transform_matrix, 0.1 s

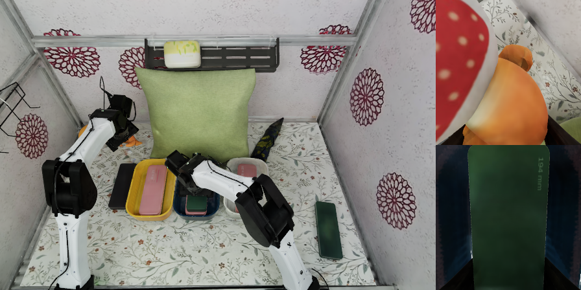R 353 -4 66, 32 -3 -95, -3 -100 2, 70. L 555 298 131, 44 29 -85, 73 -66 15, 68. Camera -108 -69 878, 64 -1 -77, -2 -100 0
right matrix: 0.948 -0.029 0.318 0.353 -0.021 -0.999 -0.028 -0.004 0.319 0.020 -0.948 0.066; gripper: 0.070
left matrix: 0.520 0.733 0.439 0.555 0.691 -0.663 0.288 0.298 0.502 0.154 -0.851 0.131; gripper: 0.068

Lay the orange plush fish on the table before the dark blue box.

right matrix: 0.946 -0.020 0.324 0.352 -0.015 -1.000 -0.015 -0.001 0.324 0.009 -0.946 0.056; gripper: 0.029
left gripper: 0.028
